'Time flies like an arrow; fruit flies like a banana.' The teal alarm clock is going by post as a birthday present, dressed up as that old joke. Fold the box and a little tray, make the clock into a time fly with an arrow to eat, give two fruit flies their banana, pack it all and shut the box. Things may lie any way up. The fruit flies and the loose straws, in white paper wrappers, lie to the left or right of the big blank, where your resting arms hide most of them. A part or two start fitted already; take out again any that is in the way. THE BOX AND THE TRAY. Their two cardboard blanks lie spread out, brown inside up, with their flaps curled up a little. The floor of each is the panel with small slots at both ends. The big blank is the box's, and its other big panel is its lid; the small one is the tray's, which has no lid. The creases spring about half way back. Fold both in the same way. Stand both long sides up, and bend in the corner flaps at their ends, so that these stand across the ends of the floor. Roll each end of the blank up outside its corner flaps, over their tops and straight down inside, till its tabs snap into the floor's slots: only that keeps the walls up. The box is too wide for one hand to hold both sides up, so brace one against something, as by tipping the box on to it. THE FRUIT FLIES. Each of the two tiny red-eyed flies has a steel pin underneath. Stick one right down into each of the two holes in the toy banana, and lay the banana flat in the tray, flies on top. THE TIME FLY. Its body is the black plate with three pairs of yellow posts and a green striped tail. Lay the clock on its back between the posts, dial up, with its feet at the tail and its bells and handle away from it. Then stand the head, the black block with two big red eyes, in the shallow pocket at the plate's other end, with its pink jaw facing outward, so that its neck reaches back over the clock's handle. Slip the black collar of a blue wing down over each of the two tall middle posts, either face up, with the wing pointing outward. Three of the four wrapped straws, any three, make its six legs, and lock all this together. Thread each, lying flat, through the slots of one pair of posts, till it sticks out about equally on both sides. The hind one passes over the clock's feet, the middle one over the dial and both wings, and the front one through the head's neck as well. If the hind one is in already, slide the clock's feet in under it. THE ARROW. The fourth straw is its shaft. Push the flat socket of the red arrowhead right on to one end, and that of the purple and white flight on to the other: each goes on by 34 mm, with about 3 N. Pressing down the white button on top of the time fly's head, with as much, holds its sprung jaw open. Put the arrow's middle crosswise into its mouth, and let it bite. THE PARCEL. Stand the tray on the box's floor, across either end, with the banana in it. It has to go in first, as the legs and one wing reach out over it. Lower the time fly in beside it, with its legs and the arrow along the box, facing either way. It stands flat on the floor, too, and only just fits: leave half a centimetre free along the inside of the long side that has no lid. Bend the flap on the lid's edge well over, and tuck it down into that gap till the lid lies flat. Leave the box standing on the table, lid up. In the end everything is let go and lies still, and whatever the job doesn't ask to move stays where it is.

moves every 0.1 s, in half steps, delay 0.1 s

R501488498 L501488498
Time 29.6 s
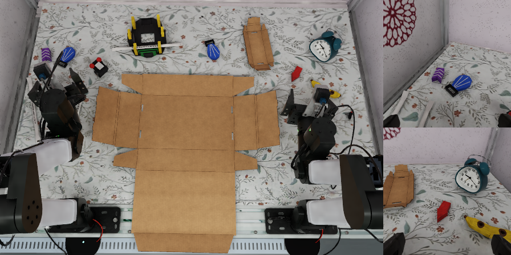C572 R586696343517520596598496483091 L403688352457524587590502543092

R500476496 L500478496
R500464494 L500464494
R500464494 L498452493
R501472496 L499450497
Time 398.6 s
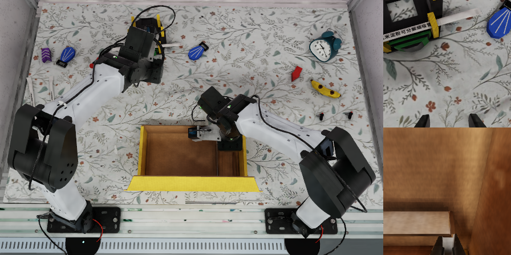C572 R528716311505600503501496600008 L472699364519585549597493475036

hold
hold
hold
R499500497500500500514
R500500494500500500506
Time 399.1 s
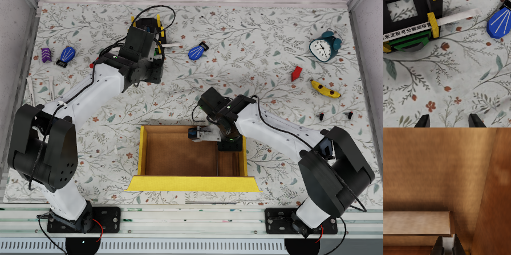C572 R528716311505600503502497600010 L472699364519585549597493475036

R500500494500500500514
R499498491500500500508
R496496494502500501507
R497494497
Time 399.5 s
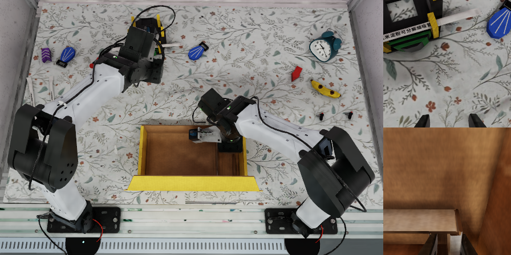C572 R529717310505600502502498600025 L472699364519585549597493475036

R498494499
R498494499
R498494499
R498494499
R498494499
R497494501
R497494501
R497494501
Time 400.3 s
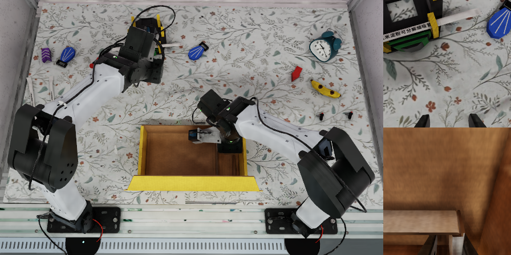C572 R529717310505600502502498600026 L472699364519585549597493475036

R499494502
R499494502
R499494502
R497486503503498503500
R496480505506498507500
R495472509508500507500
R493468508508500507500
R492468510508500507500
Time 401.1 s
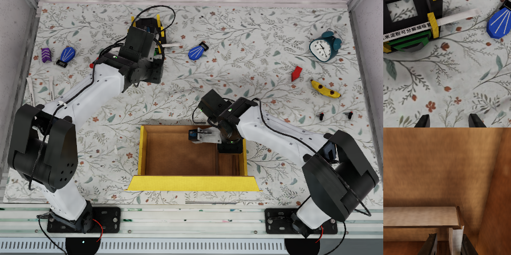C572 R528715310503600504502496600026 L472699364519585549597493475036

R492470510508498507500
R493458508508500507500
R495450509506500507500
R499428504502500501500
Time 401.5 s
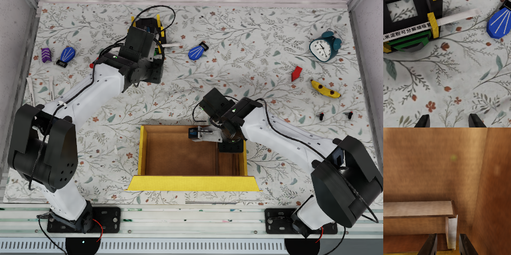C572 R528712310501600507502493600026 L472699364519585549597493475036

R499408504497500497500
R502396501493500495500
R511396493490500492500
R519394484489500489500
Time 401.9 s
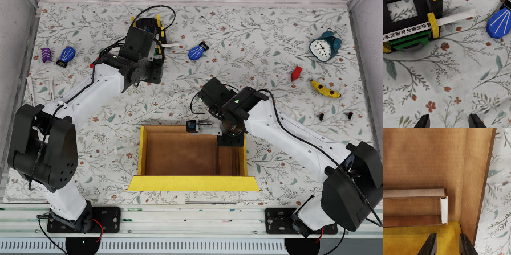C572 R526699312500600508502492600026 L472699364519585549597493475036

R522388481487502489500
R533414491488518491500
R546446498488534493500
R556484504485546494500
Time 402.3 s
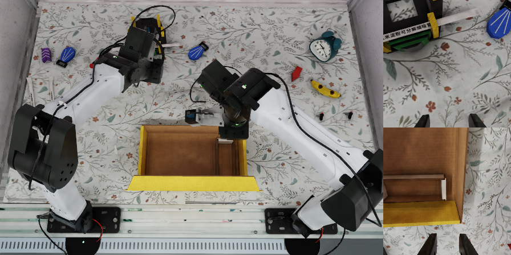C572 R527683312501600506505494600026 L472699364519585549597493475036

R553496512488552498500
R544500519493554502500
R540504519495554502500
R540506519495556502500
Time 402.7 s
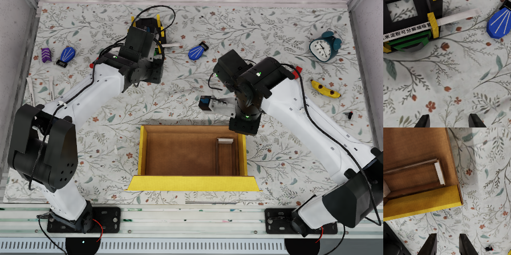C572 R534682313504600501527498596026 L472699364519585549597493475036

R540508519495556502500
R539508521494556504500
R538510523496556505500
R538510523496556505500
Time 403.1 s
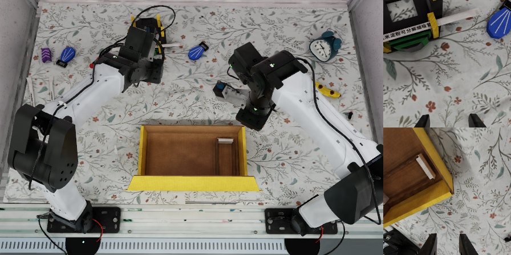C572 R541684317503600498555500584026 L472699364519585549597493475036

R538512523497556503500
R535510522497554503505
R531510520497548503505
R525508518497540503500
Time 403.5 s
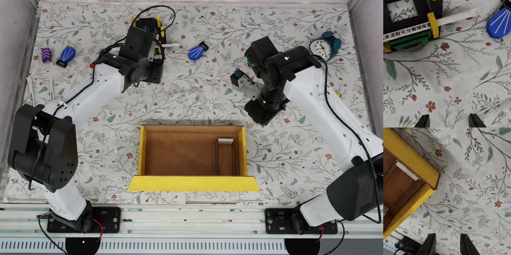C572 R547685319500600496575502566029 L472699364519585549597493475036

R517508513497528503500
R515508512497522501500
R515510510497522501500
R519510512497524501500
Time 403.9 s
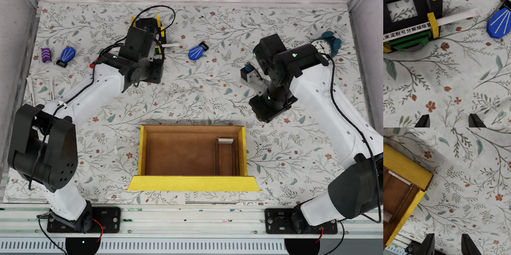C572 R550685320499600496584503555030 L472699364519585549597493475036

R521510512497524501500
R520508514497524501500
R515506512497518501500
R509506510497512501500
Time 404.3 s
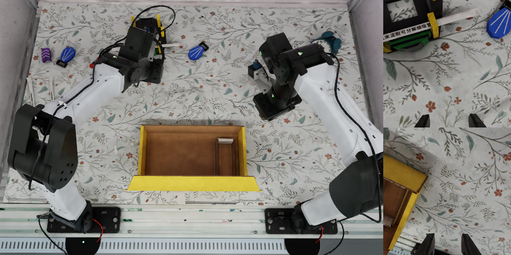C572 R552686321498600495589504545030 L472699364519585549597493475036

R505506508497506501500
R503506508
R503506508
R505506508
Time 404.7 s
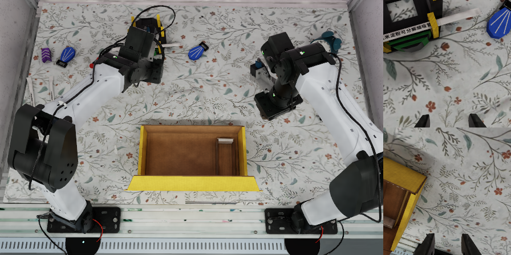C572 R553686321497600495590505543030 L472699364519585549597493475036

R505506508
R505506508
R505506508
R505506508
R503506508
R502502507
R500498504
R499496504
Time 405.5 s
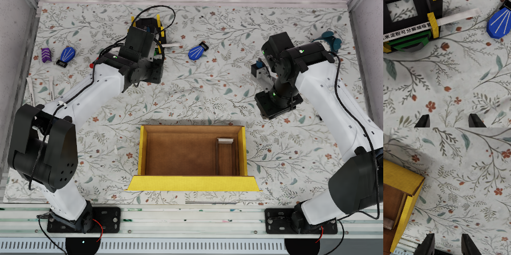C572 R553687322497600493591505542030 L472699364519585549597493475036

R499496502
R499496502
R499496504
R499496504
R499496502
R499496504
R499496504
R514500508500516500500
R527504512499532502500
R539506517497546501500
R540510517497550503500
R537514514495552502500
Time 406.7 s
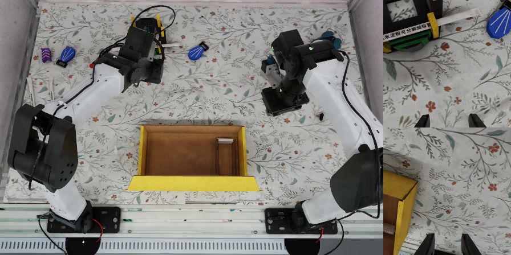C572 R558688324496600494596506527030 L472699364519585549597493475036

R538514512495552502500
R539514510495552502500
R539514510495554502500
R539514510493554502500
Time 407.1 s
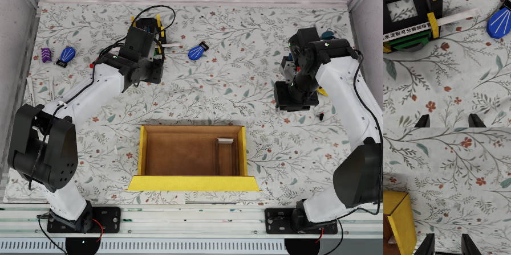C572 R565689326493600494600507500030 L472699364519585549597493475036

R537514510493554502500
R540514509492552503500
R540512509494552504500
R540512509495554502505
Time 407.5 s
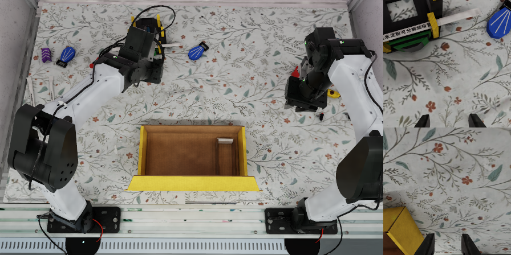C572 R572691328489599493596508472030 L472699364519585549597493475036

R540514507493554502505
R538514506492552503500
R541516505492552503500
R541514505492554503500
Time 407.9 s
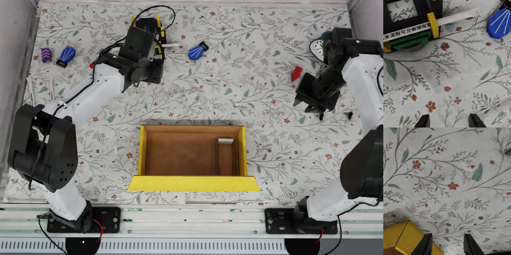C572 R579693330486599494584509447035 L472699364519585549597493475036

R540514507492554503500
R541514505492554503500
R541514505492552503500
R541510505492552503500
